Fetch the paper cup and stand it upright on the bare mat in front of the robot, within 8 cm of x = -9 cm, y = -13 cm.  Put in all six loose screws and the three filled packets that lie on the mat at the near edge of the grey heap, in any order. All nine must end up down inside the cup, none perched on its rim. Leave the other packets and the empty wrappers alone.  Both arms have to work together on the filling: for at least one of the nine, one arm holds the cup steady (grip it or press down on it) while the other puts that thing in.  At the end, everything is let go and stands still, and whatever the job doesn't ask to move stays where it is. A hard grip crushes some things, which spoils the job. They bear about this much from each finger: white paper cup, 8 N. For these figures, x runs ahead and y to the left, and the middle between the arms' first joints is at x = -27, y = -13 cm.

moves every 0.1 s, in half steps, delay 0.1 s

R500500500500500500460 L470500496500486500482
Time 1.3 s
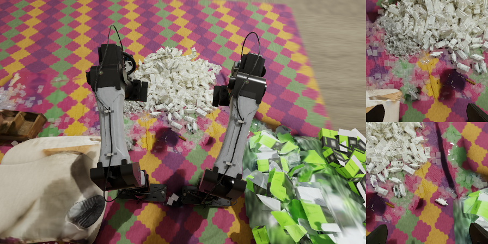C559 R546651364505587548600499491093 L458652369503587549600500492092

R500500500500500500460 L439500493500474500482
R500500500500500500460 L431500491500470500491
R500500500500500500467 L427500485500468500500
R500500500500500500479 L422500482500466500500
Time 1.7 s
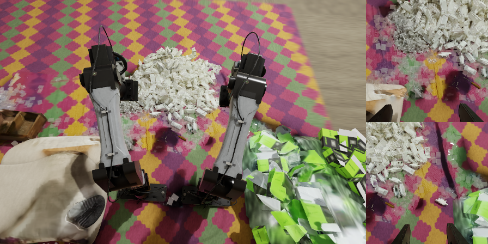C559 R546651364505587548600499491035 L450652368498587549600500504075

R500500500500500500494 L426500481500468500500
L426500477500466500500
L424500472500464500500
L430500473500468502500
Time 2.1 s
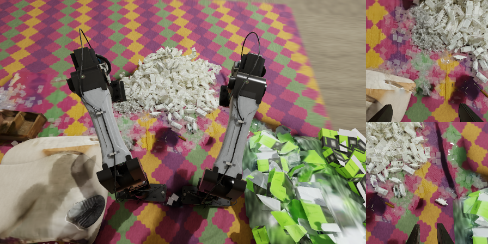C559 R546651364505587548600499491021 L436652364488587548597500525075

R476520504496502502500 L434500471500470502500
R454538507490504503500 L435500467500468502500
R440550509488508505500 L431498463500466500500
R442546508490514505500 L433498459500466500500
